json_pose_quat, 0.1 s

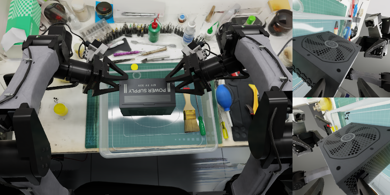R 329 -75 157, -15 88 -45, -25 -48 -84, 55. L 338 78 161, -7 -88 -46, 18 -47 87, 54. Camera 63 12 812, 33 -1 -94, -3 -100 0
{"right": {"position": [0.329, -0.075, 0.157], "rotation": [0.507, -0.850, 0.069, 0.129], "gripper": 0.055}, "left": {"position": [0.338, 0.078, 0.161], "rotation": [0.514, 0.853, 0.057, -0.078], "gripper": 0.054}}

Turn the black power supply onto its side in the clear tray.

{"right": {"position": [0.358, -0.050, 0.178], "rotation": [0.569, -0.810, 0.060, 0.128], "gripper": 0.054}, "left": {"position": [0.355, 0.055, 0.179], "rotation": [0.573, 0.809, 0.065, -0.114]}}
